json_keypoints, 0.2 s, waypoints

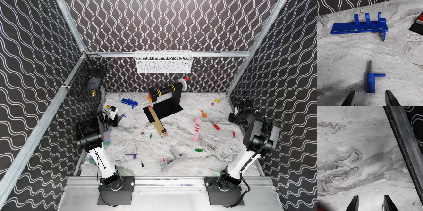R 400 -483 61, 34 -14 -93, -39 -92 0, 32. L 450 379 44, 78 -36 -51, -42 -91 0, 37. Camera -125 62 900, 63 0 -78, 0 -100 0
{"right": {"points": [358.8, -465.8, 172.5, 410.2, -459.3, 61.2, 390.1, -507.0, 61.2]}, "left": {"points": [356.5, 422.8, 105.1, 438.1, 353.0, 44.3, 462.3, 405.1, 44.2]}}

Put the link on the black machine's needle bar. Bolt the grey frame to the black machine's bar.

{"right": {"points": [330.5, -464.5, 172.6, 362.7, -455.4, 54.6, 346.7, -503.5, 57.5]}, "left": {"points": [356.5, 423.1, 105.2, 438.2, 353.3, 44.4, 462.4, 405.6, 44.3]}}
